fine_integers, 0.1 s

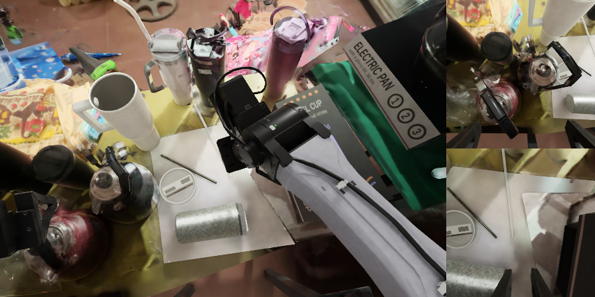R 370 -81 185, 34 4 -94, 18 -98 2, 22. L 279 279 323, 48 2 -88, 1 -100 -1, 92. Camera 179 -19 680, 38 -4 -92, -16 -99 -2
36999,-8071,18544,-30724,-2885,-5417,2192,27897,27900,32336,-30308,-142,-7709,9200

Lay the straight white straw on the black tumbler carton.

38806,-6255,15975,-30492,-3469,-5367,2139,27897,27900,32338,-30308,-142,-7709,9200
